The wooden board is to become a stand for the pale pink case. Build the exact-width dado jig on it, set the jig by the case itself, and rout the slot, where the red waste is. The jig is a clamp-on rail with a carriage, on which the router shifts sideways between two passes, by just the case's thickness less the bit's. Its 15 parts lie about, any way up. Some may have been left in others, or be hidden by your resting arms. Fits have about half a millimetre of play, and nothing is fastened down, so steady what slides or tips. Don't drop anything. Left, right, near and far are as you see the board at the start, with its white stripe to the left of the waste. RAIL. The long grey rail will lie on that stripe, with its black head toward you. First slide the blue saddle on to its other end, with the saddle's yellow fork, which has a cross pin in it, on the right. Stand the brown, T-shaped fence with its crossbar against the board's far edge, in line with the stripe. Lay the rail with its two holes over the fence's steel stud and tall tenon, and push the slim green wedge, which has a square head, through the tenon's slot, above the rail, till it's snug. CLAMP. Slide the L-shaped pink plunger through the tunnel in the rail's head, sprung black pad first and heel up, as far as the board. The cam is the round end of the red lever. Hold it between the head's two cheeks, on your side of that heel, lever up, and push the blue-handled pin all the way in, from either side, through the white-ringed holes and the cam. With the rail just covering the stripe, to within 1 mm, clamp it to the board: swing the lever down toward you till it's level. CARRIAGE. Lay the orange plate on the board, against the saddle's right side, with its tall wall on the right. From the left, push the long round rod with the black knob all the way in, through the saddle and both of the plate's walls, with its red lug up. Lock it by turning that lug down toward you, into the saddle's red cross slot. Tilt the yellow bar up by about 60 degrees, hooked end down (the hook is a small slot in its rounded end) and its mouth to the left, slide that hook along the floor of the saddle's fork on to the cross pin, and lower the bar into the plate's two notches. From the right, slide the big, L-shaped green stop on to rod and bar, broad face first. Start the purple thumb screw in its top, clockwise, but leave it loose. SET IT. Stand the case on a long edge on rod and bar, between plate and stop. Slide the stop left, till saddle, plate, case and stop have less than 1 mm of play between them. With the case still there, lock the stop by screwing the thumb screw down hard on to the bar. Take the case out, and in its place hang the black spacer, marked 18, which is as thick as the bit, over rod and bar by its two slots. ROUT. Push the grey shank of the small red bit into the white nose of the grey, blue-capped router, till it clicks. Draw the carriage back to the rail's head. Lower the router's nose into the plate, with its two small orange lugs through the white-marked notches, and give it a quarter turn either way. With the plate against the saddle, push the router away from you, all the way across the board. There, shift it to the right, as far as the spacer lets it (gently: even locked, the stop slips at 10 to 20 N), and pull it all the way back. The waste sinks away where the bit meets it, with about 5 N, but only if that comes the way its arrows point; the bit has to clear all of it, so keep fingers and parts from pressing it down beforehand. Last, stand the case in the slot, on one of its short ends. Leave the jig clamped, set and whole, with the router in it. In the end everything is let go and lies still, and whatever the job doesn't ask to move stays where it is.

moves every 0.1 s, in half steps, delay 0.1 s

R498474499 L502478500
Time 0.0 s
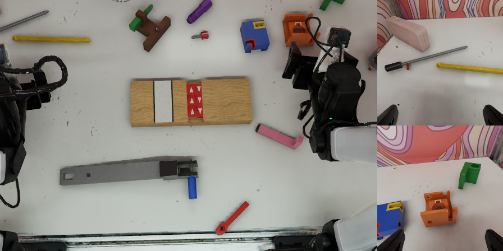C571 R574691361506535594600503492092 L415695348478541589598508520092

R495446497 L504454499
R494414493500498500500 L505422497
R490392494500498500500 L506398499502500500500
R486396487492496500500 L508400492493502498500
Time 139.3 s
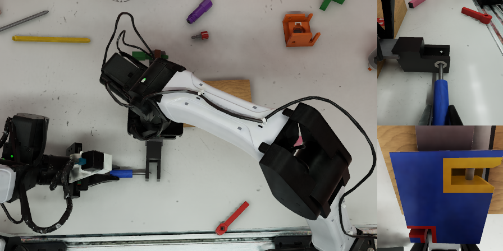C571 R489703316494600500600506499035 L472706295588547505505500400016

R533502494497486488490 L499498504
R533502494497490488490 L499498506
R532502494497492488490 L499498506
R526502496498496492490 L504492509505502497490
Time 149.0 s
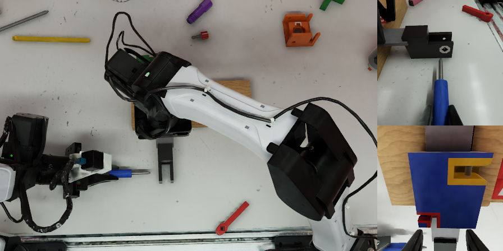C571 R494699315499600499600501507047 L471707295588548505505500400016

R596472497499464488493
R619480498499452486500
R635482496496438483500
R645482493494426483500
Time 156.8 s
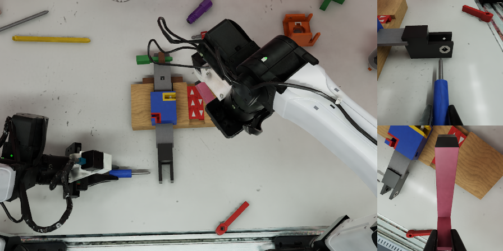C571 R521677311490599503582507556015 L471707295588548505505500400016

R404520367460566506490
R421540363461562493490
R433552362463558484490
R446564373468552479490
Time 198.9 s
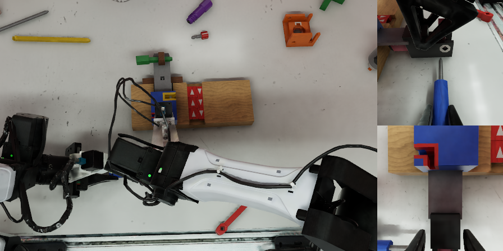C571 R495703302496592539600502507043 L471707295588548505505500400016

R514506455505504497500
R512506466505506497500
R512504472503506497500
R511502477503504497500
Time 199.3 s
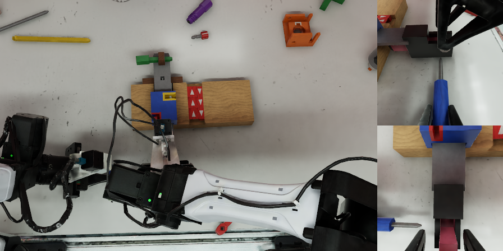C571 R495703295495591541600502508043 L471707295588548505505500400016

R511502479
R511502479
R513504478503502497500
R514504482
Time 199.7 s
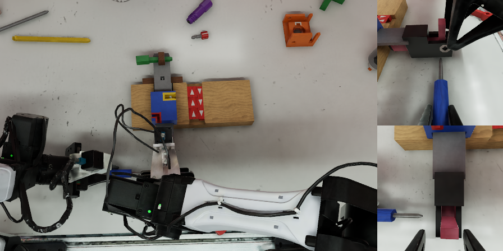C571 R495703292495590542600502507043 L471707295588548505505500400016

R513504486
R509502494
R507502496
R508502498
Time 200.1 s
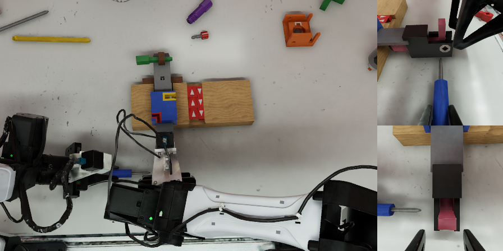C571 R495703291495590543600503506043 L471707295588548505505500400016

R509502496
R507502496
R507502496
R508502498
R506502499
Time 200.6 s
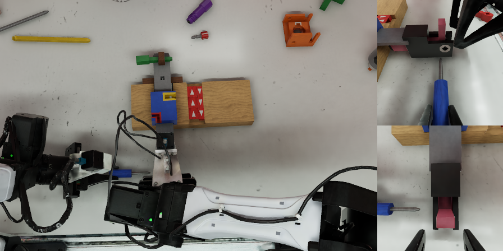C571 R496703290496590544600502506043 L471707295588548505505500400016

R504502499
hold
hold
hold
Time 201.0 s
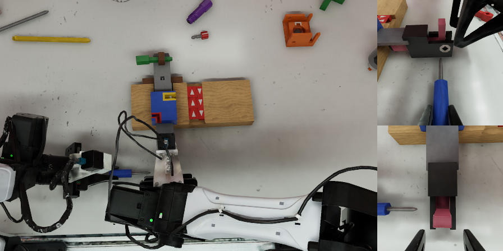C571 R496703290497590544600501506043 L471707295588548505505500400016

R500502500500500500460
R500500500500500500460
R500500500500500500478
hold
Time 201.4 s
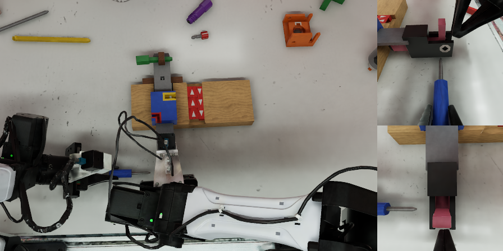C571 R497703290497590544600501506000 L471707295588548505505500400016

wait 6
R499500506
R499500513
R498498517
R497498519
R496498524
R492498527
R491498521
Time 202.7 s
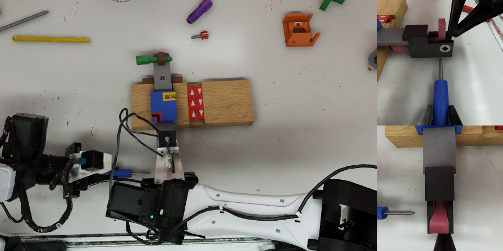C571 R497703291497590544600500506000 L471707295588548505505500400016

R487496522
R487496522
R487496522
R485498516
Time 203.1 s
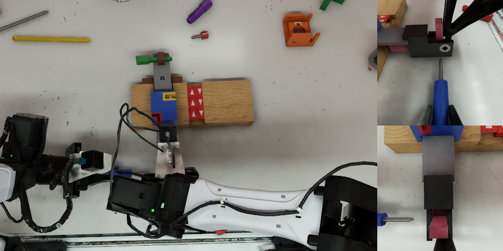C571 R498703294498590544600500505000 L471707295588548505505500400016

R484500510
R484500510
R486500510
R485500508
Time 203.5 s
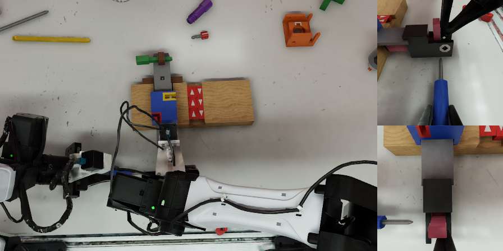C571 R498703295498590544600500506000 L471707295588548505505500400016

R489502507
R492504502
R496506501
R496506501
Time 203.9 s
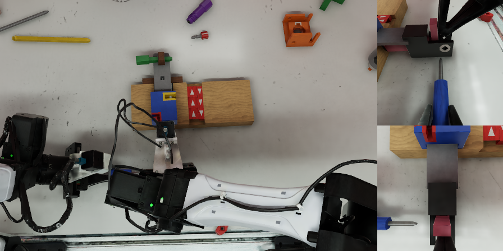C571 R496702295497590544600500507000 L471707295588548505505500400016

hold
hold
hold
hold
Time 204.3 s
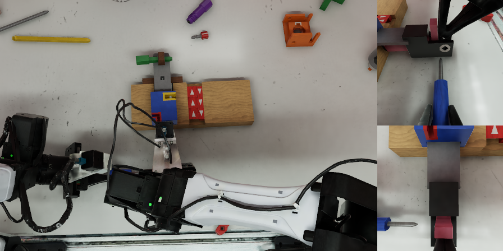C571 R496703295497590543600500507000 L471707295588548505505500400016

R499488494
R499478486
R506464482500502500532
R518454481500502498532
R554448478482518500522
R590446474463534501500
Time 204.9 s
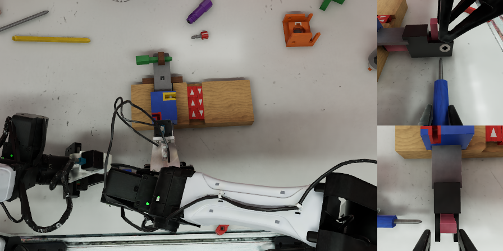C571 R496700295497591542600500506032 L471707295588548505505500400016

R613456464444550506500
R628470458430560509500
R628488442421564513500
R627502430417564516500
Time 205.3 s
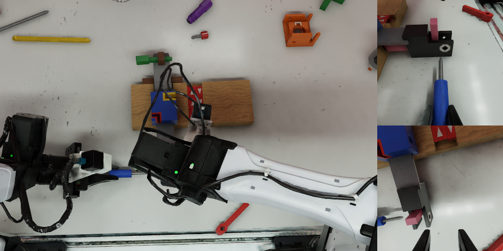C571 R510693295499598522598506481032 L471707295588548505505500400016

R619510421417564524500
R608512418419564532500
R598526412427560537500
R585538411434556541500
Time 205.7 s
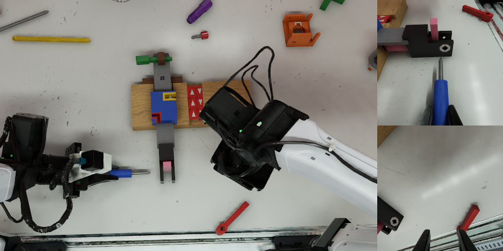C571 R530695291488599489583504444032 L471707295588548505505500400016

R547528425454532530500
R510508448473512523500
R484492467488496517500
R489492472493496512500
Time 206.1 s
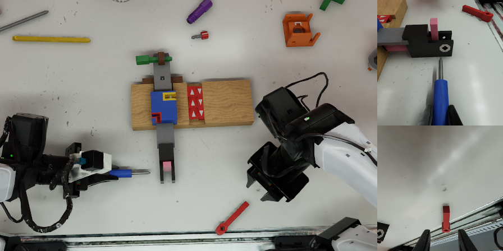C571 R540700284472592473568499427032 L471707295588548505505500400016

R496494474494496508500
R498494474493496506500
R500496475492498502500
R503500479494498499500
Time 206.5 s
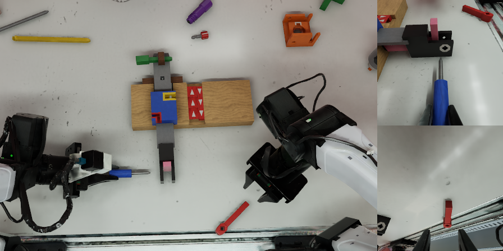C571 R539700283469591473569502427032 L471707295588548505505500400016

R504500484494498499500
R504500491
hold
hold
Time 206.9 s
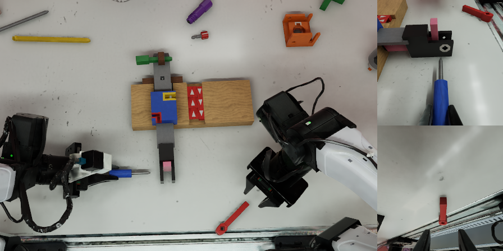C571 R539699281468590470570500428032 L471707295588548505505500400016

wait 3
R493514498
R486528493
R481540488
R476542494
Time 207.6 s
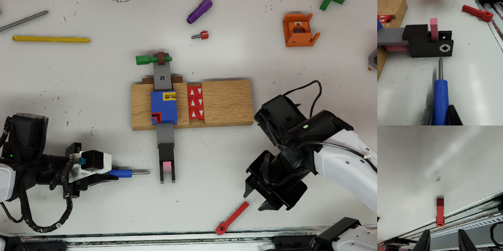C571 R539701279469590468571500430032 L471707295588548505505500400016

R476538502502506501500
R479528507504508501500
R482522509504508501500
R483520506502506501500
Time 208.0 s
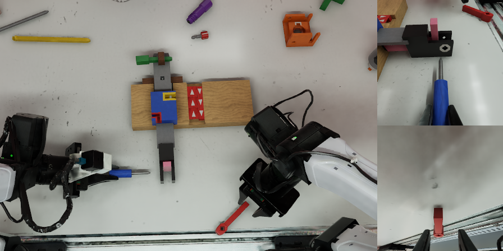C571 R537706277470590469571499430032 L471707295588548505505500400016

R484522504
R488524501
R488524501
R486522501
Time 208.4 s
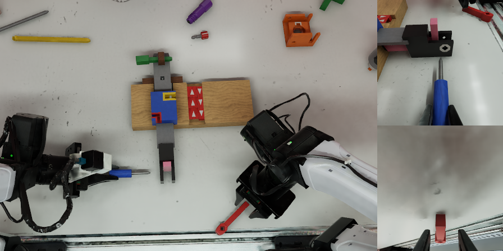C571 R535709276469590469571500429032 L471707295588548505505500400016

R486516503
R489510505
R491508506
R495506503
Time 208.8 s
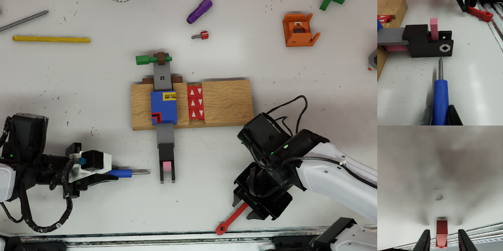C571 R535711276469590470571500429032 L471707295588548505505500400016

R495506503
R497506503
R496506501
R498504500
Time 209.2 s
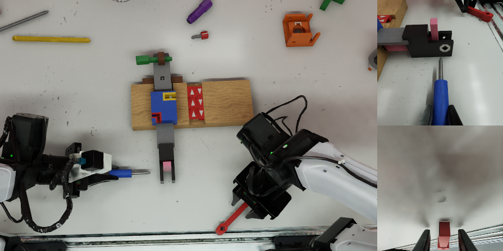C571 R534711276469590470570500428032 L471707295588548505505500400016

hold
hold
hold
hold
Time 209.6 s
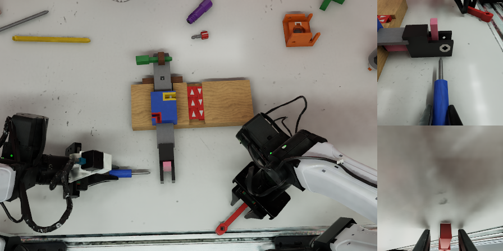C571 R534712277468590470569500428032 L471707295588548505505500400016

R500500500500500500468
R500500500500500500468
R500500500500500500487
R500500500500500500491
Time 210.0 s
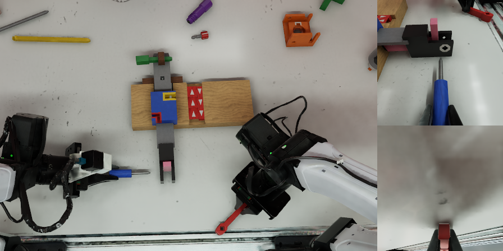C571 R534712277468590470569500428010 L471707295588548505505500400016

R500500500500500500491
R500500500500500500491
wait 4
R500488500 L502500500
R500476500 L503500497500500498490
R500462500 L503498497
R497448503 L503500495499498494490
R486424510508492508491 L502500493499498494490
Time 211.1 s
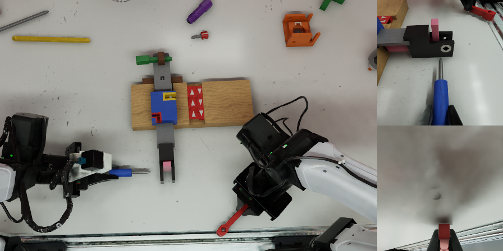C571 R534711276469590469569499428010 L471707295588548505506501400016

R480406509511486512491 L504500491496498493490
R468402512525466527491 L506496492498500492490
R460408512536446538491 L506496492498500490490
R457428510546432544491 L506496490498500490490
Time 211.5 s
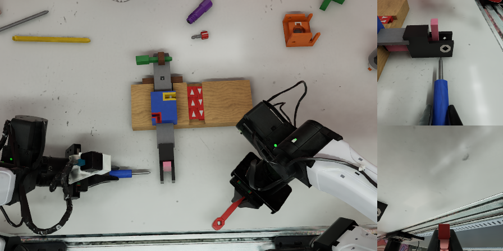C571 R530698279464590475574511434010 L471707295588546506507501400016

R454438513553426549491 L506498490496500491490
R449446519560422551491 L506496492498500492490
R445448526567420556491 L506496492498500492490
R440450531573420556491 L504496493498500492490
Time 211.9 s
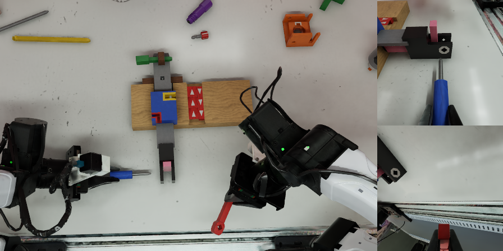C571 R525691279455587478585534461010 L471707294589544507508500400016

R440454531578422557491 L504496493496500493490
R441460527581422554491 L504496493496502493490
R441462527583424554491 L506496490498502492490
R439460529587424553491 L506498490498502492490
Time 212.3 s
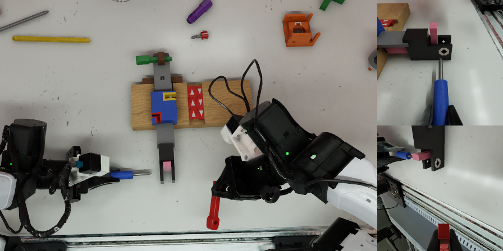C571 R517687283440579486578561512010 L472707294590543507508499400016

R436458532590426554491 L504498491499502494490
R435456530594428555491 L503496495
R435454528598430554491 L503496495
R435456530600432554491 L503496495
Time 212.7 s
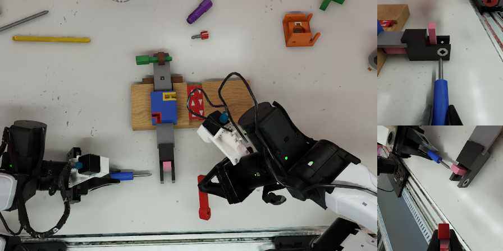C571 R510685285429570490554563556010 L472707293591541507508499400016

R433454531602434555491 L503496495
R434458533602438553491 L501498496
R435460530599442550491
R443460526587452545491
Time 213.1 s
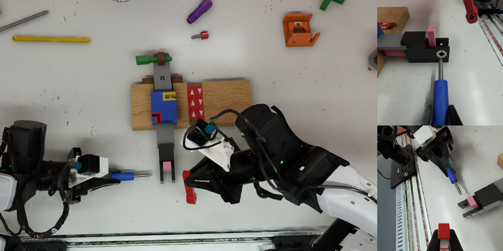C571 R504685288420560493525544586010 L472706293591540506508499400016

R450458523576462539491
R461460518558472533491
R468464514546478528491
R474470511534484522491
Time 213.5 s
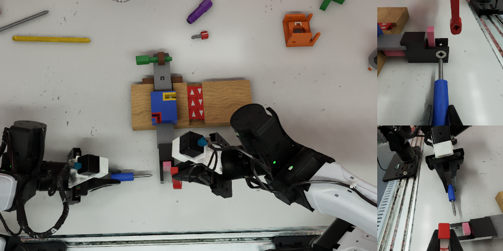C571 R498684290413549494502516599010 L472706293591540506507498400016

R477474508530488520491
R479478507523490517491
R481482507520492514491
R483486508517492512491
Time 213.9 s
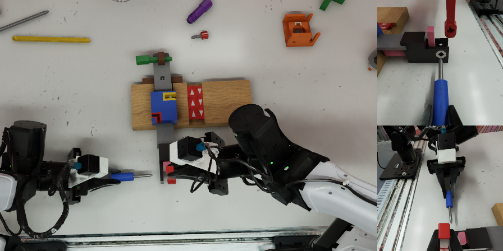C571 R496684291411546494497507600010 L472706293591540506507498400016

R485490506515494511491
R487488505513494511491
R489484505511496512491
R489478505511496512491
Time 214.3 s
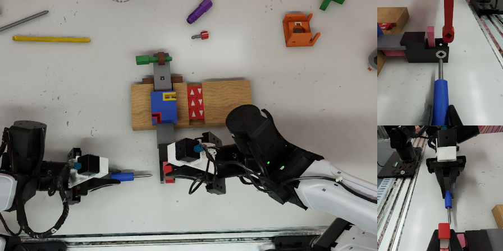C571 R495685291411546494496505600010 L472706293591540506507498400016

R491476504511496512491
R491478504511496510491
R490478502511496510491
R492482502508496508491
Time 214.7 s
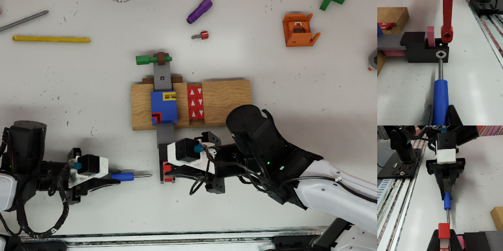C571 R495684291411544494496504600010 L472706293591540506507498400016

R494486501506496507491
R496490501505498503491
R498494500
hold
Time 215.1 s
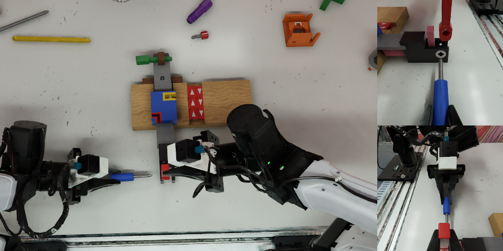C571 R494683291409542494494500600010 L472706293591540506507498400016

hold
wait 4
R501498504
R501498504
R501498504
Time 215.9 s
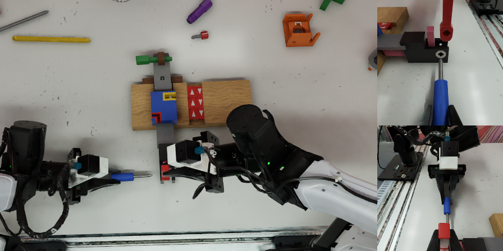C571 R494683291409542494493500600010 L472706293591540506507498400016

R502502508
R503504512500502502491
R503506512
R505510511
R505516511
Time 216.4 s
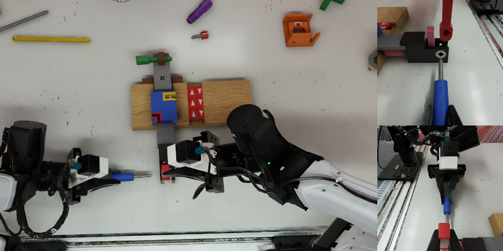C571 R494683291409542494493500600010 L472706293591540506507498400016

R504518509
R505516503
R504514499
R504512499
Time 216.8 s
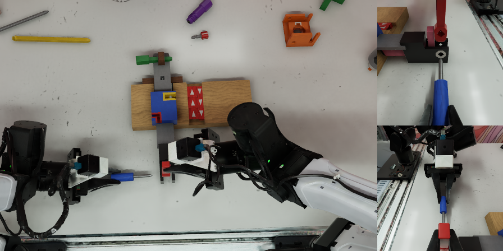C571 R494683293409542496495499600010 L472706293591540506507498400016

R503512497
R505514497
R505512497
R505510497
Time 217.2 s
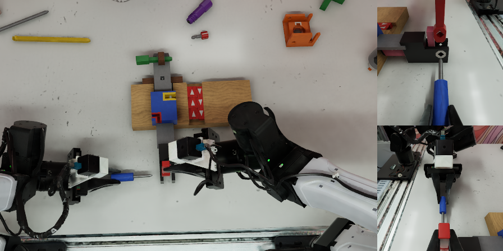C571 R494684293409541495494499600010 L472706293591540506507498400016

R501506498
hold
hold
hold
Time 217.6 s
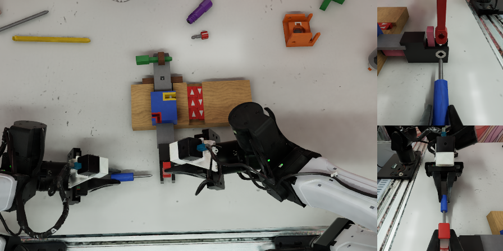C571 R495684293409541494493500600010 L472706293591540506507498400016

hold
R501502498498502500491
hold
hold
hold
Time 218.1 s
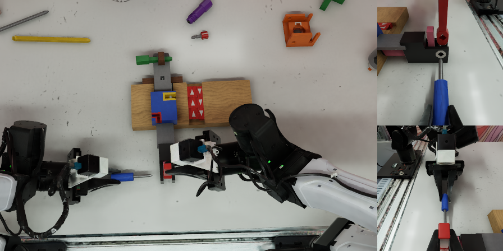C571 R495685292409541494493500600010 L472706293591540506507498400016

R498496500
hold
hold
R500502500
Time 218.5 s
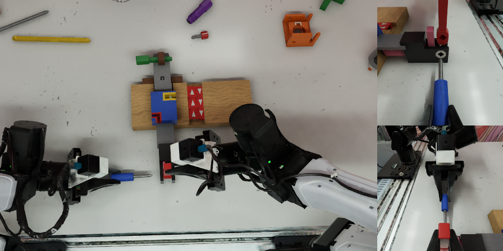C571 R495685292409541494494501600010 L472706293591540506507498400016

R500506502
R500510502
R500516500
R500522498500498500491
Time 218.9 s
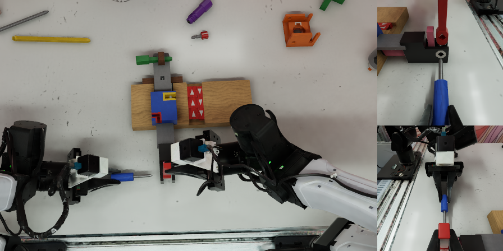C571 R495685293409540494494500600010 L472706293591540506507498400016

R499524496
R499520496
R501514494
R500506498
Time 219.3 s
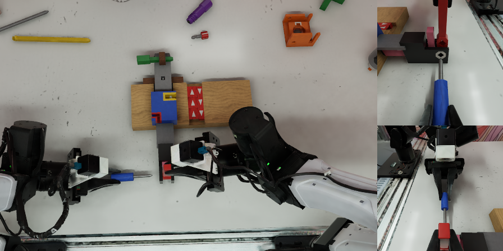C571 R495688292408540494494500600010 L472706293591540506507498400016

R500506498
R500506498
R500506498
R500506498
R500506498
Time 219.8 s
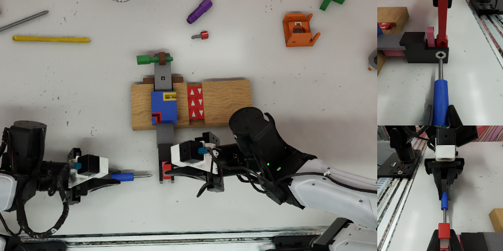C571 R495688293408540494494500600010 L472706293591540506507498400016

R500504498
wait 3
R500506500
R500510500
R499514502500502498491
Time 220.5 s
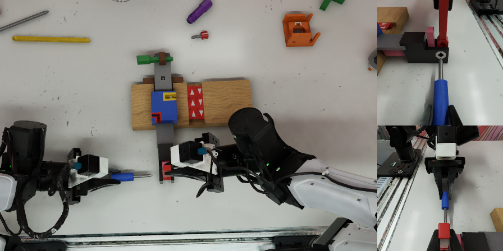C571 R495689292409540494494501600010 L472706293591540506507498400016

R497514503
R498514509
R499512513502504501491
R499506515
